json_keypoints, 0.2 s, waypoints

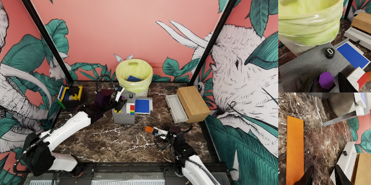R 232 -225 95, 79 24 -56, 61 -30 74, 36. L 361 46 251, 70 -54 -47, -61 -79 0, 42. Camera -122 -35 904, 63 -3 -77, -1 -100 3
{"right": {"points": [136.9, -254.1, 162.5, 215.2, -217.0, 74.7, 249.4, -234.0, 116.3]}, "left": {"points": [276.8, 110.8, 306.9, 341.9, 21.5, 250.8, 379.5, 70.4, 250.5]}}

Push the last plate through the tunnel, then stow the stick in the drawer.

{"right": {"points": [132.9, -286.7, 165.4, 185.6, -233.5, 67.7, 229.1, -247.0, 99.6]}, "left": {"points": [276.8, 110.8, 307.1, 341.9, 21.6, 250.8, 379.5, 70.5, 250.6]}}
